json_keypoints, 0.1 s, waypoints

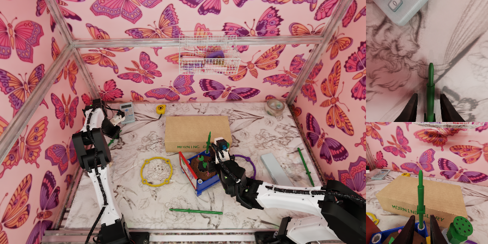R 302 -52 194, 96 23 -16, 24 -97 1, 22. L 493 435 15, 16 -8 -98, -46 -89 0, 31. Camera -128 62 880, 64 1 -77, 0 -100 -1
{"right": {"points": [186.6, -80.6, 213.9, 296.6, -32.3, 193.8, 306.6, -72.6, 194.4]}, "left": {"points": [473.9, 444.4, 132.7, 481.0, 412.3, 14.6, 504.2, 457.3, 14.6]}}

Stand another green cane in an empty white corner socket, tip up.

{"right": {"points": [185.7, -91.9, 218.3, 294.7, -46.6, 187.7, 304.5, -88.1, 190.9]}, "left": {"points": [473.5, 443.5, 132.8, 488.1, 425.9, 14.5, 497.2, 443.7, 14.7]}}
